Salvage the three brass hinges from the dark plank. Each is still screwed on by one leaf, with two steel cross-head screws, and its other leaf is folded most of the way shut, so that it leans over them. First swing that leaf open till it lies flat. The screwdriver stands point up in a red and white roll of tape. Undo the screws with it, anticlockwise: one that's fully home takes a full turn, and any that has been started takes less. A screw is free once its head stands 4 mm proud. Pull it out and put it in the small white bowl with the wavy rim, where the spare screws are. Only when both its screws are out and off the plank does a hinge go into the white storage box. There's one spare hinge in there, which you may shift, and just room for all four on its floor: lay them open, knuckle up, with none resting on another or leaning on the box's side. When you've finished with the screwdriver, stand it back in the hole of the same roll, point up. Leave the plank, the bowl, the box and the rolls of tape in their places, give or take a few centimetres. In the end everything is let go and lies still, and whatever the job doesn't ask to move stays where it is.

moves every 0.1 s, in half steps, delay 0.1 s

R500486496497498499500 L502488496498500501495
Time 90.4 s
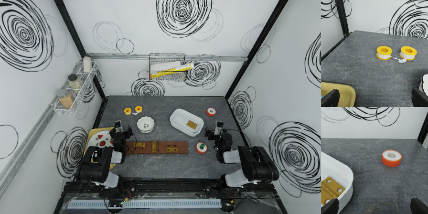C550 R595703377499526597600499501090 L434701374477523595597496525090

R499472491 L505476492497502499495
R500440481492494498486 L510444482493506500485
R499418472483490496486 L517420475487510501487
R494424454473484496482 L534424464477516501480
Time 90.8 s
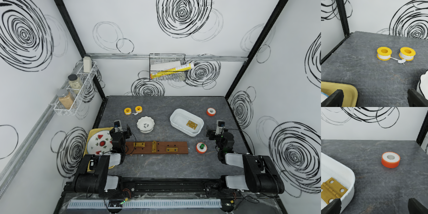C550 R595696374499526597600499501081 L434695372477523595597496525077

R484452434461480494490 L550452456463520502486
R474510412447478496486 L564508444450522504480
R469538401443478496491 L569542437444520505486
R474542407450480496495 L556548440451514505492
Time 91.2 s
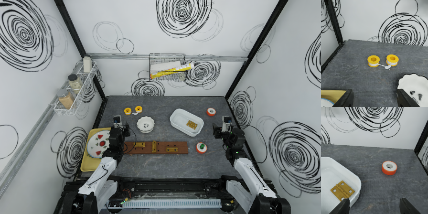C550 R594680366494532595600496508061 L442680367487528595599497514051

R471530407455480496500 L550532437458510505489
R468518406459480495500 L547512436466506506489
R469510415467482497500 L540498443473504503494
R461520421469482496500 L540494443476502504500
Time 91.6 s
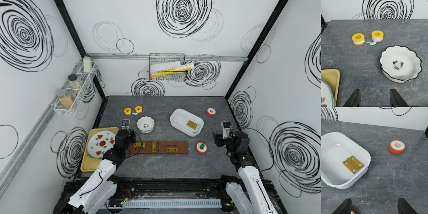C550 R591683353488550586599496516059 L454685358498547588600501502037

R450534423467480497500 L538496440474502505500
R452536433469482496500 L535496444477502505500
R457536437473486496500 L534492445479500504500
R459534441475490495500 L534494442477500505500
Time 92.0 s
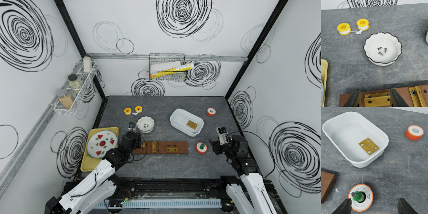C550 R583687343479561576596498528059 L464685349504557582600502494037

R465530449481494496500 L531494449479500504500
R477526460483500496500 L531490449479498504500
R492522472486506497500 L530492447477498505500
R498518478489506498500 L531492449480500506500
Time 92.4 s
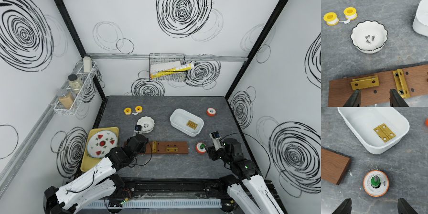C550 R576692335474569568593499536059 L474684341509566575599501487037

R502514484493506500500 L524492456484498505500
R506508491496506500500 L514492462487496506500
R504504495 L511490469489496505500
R504504495 L508488476492496505500
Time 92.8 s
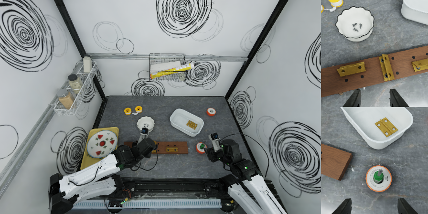C550 R575693333475571566594500535059 L481684333511573567598501482037

R502504496 L504486481493496504500
R502504496 L500488486496496505500
R502504496 L500488488498496504500
R502504496 L501490490498498504500
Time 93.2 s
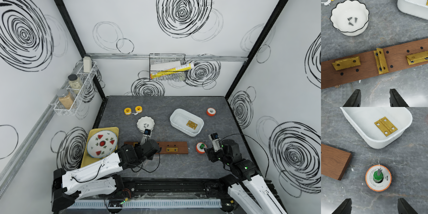C550 R576693333476571566594500535059 L484684330511577563598501482037

R502504496 L503488491
R502504496 L505486490498500504500
R502504496 L503486491
R502504496 L498488497
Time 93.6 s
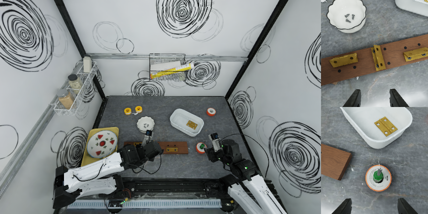C550 R576693333476571566594500535059 L486684328511578562598501481037

R501504497 L493490497
L493490500
L493490500
L494490499
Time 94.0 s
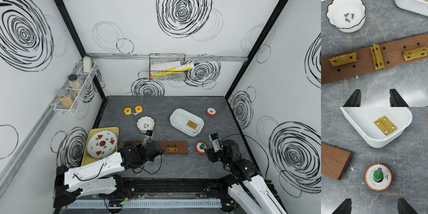C550 R576694333476571566594500534059 L486684328511578561598501481037

L494490499
L496490500
L494490502
L494490502
L494490502
L494490502
L494490502
L494490502
L496492500
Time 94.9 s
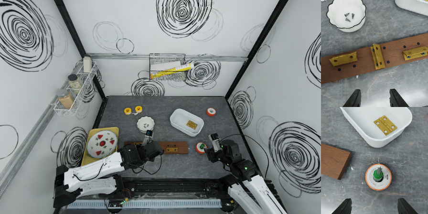C550 R576694333476571566594500534059 L486683327511578561598501481037

L496496500
L497498502
L497496502
L497496502
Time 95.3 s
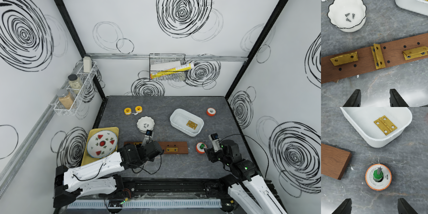C550 R576694333476571566594500534059 L486683327510579561598502481037

L497496502
L499496503
L499496503
L499496503
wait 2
L504502502501504502495
L509506503500508504495
L523514506498520511491
L537522509496530517493
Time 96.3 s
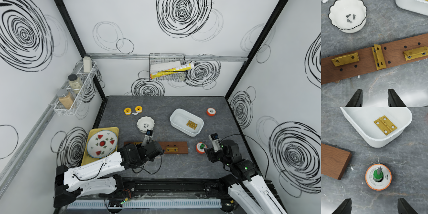C550 R576694333476571566594500534059 L486683328509578561598504480031

L550526511496540519489
L557526511494546520493
L561524513493548519489
L564524514493550519493
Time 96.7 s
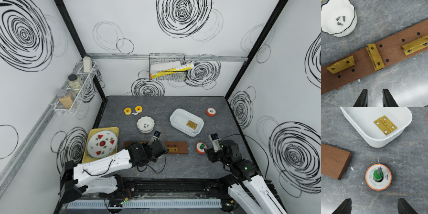C550 R576694333476571566594500534059 L491687329509581558592516463018

L562524512493550519491
L562526512493552519495
L562524512493552519495
L562526512493552519500
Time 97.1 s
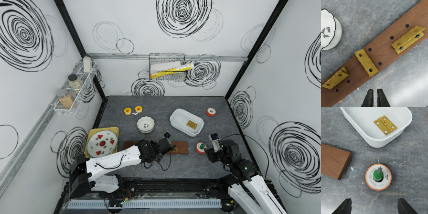C550 R576694333476571566594500534059 L499692331510584553578526443005

L561526510492550517496
L561528510492550517500
L560528511493550519500
L560528511491550520500
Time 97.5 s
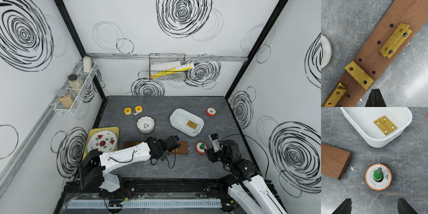C550 R576694333476571566594500534059 L507697333510587548559533426000

L557528511491550520500
L556528509490550518500
L547534506490548518500
L538536504490546518500
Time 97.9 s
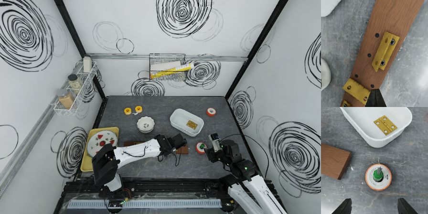C550 R576694333476571566594500534059 L516701335509590543537537415000

L527530502490536514500
L522528500492530510500
L517524501493526507500
L514526500493522507500
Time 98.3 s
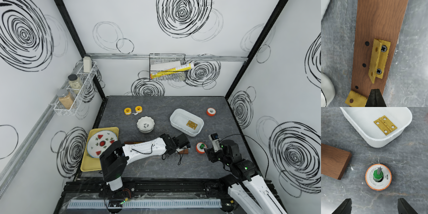C550 R576694333476571566594500534059 L519705335507591540518538409000

L514526500492520505500
L514522500492518503500
L514522500492518503500
L516522502492516503500
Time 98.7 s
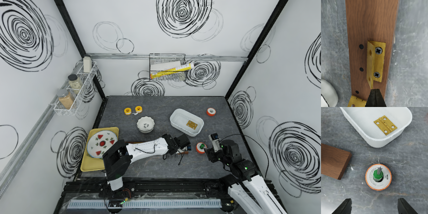C550 R576694333476571566594500534059 L520708335506592538508538408000

L514520500491512501500
L512516500492508498500
L509510499493506497500
L507508500492504495500
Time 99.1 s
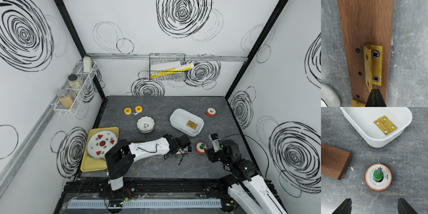C550 R576694333476571566594500534059 L521710335505593537502537407000

L507508500492504495500
L507508500492502495500
L509508499494502494500
L509508499494502494500
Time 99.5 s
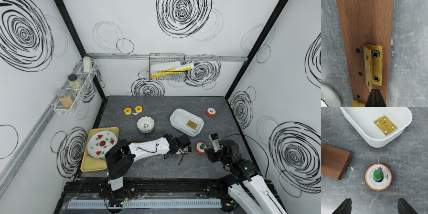C550 R576694333476571566594500534059 L521710336505593537501537407000

L509508499494502494500
L506508498492502495500
L506508498492502495500
L506508498492502495500
L506508498492502495500
L506508498492502495500
L506508498492502495500
L506508498495502496500
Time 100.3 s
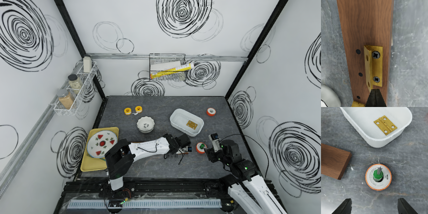C550 R576694333476571566594500534059 L521710336506593536501536407000

L505508497
L503506498
L501506497
L499506498
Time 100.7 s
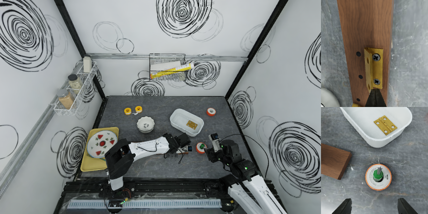C550 R576694333476571566594500534059 L522710336508593535502535406000

L498506497
L498506497
L499506498
L499506498
L499506498
L499506498
L495522496498498501500
L491538497
L490550495
L488556496
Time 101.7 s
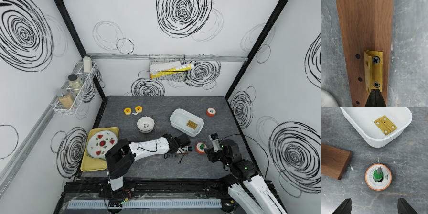C550 R576694333476571566594500534059 L522712336508593535502535407000

L492542503
L495526510
L494510516488498500500
L493504519477498501500
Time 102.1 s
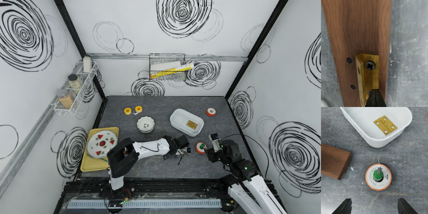C550 R576694333476571566594500534059 L522717337508594535502534406000

L493496519462500501500
L495488515452502500500
L493486512448504500500
L491492504443504501500
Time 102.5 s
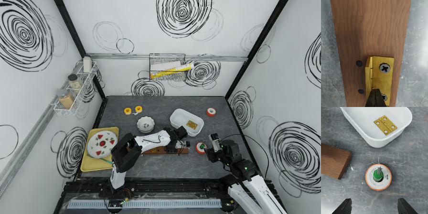C550 R576694333476571566594500534059 L522716342509598518505518402000

L487498494442506502500
L486502490440506503500
L485504488440506503500
L485506484437506502500
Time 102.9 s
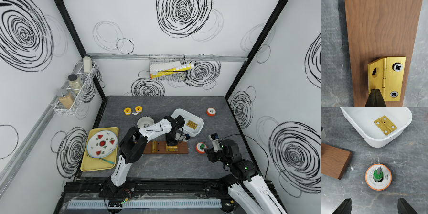C550 R576694333476571566594500534059 L523716347511599494506493400000

L484510479444506502500
L481512470448506505500
L482510461460506504500
L487506461472506504500
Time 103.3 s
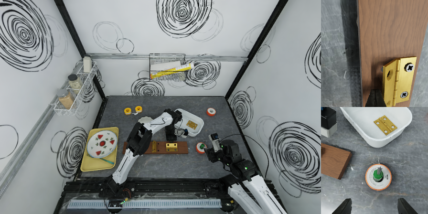C550 R576694333476571566594500534059 L523719350511596474505473404000

L489504464481504503500
L490506470485502503500
L493512474485502503500
L493514474486500504500
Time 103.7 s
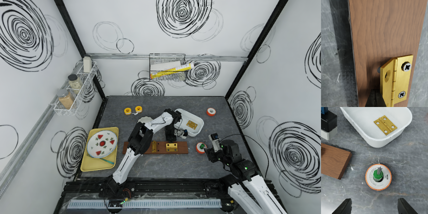C550 R576694333476571566594500534059 L522720349511595469503469405000

L490514473486500504500
L491512475488500503500
L491510475488500503500
L491508475488500503500
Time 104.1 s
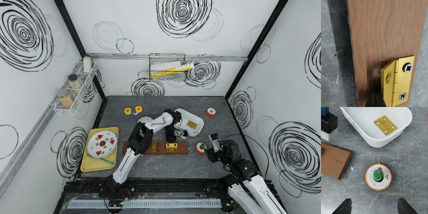C550 R576694333476571566594500534059 L522721349511594469503468405000

L491508475488500503500
L491508475488500503500
L491508475488500503500
L491508475488500503500
L491508475488500503500
L491508475488500503500
L490508478490502506500
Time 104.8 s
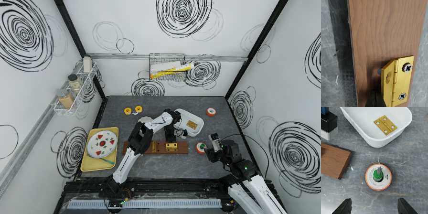C550 R576694333476571566594500534059 L522721349512594467504467406000

L489508479493502507500
L489508479493502507500
L489508479493502507500
L494498494493502507500
L500490507493502507500
L500474512493502507500
L498462508494502506500
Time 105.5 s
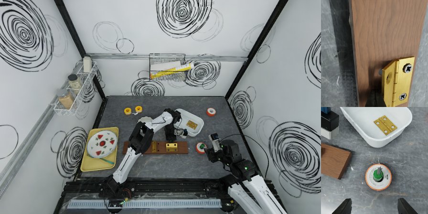C550 R576694333476571566594500534059 L523721350512593466504465406000

L490450495494502506500
L485448488494502506500
L479462471507502507500
L475474457519502507500
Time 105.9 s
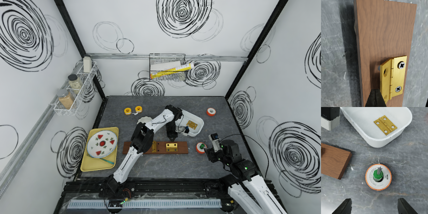C550 R576694333476571566594500534059 L524715351512593465503465406000

L477480457532500506500
L500468478547500499500
L517472504543500493500
L516486518532498494500
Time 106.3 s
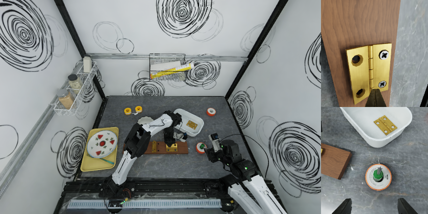C550 R576694333476571566594500534059 L519716342507596472503472404000

L508498523521496496500
L500504519514496500500
L500500514512496500500
L500498514512498500500
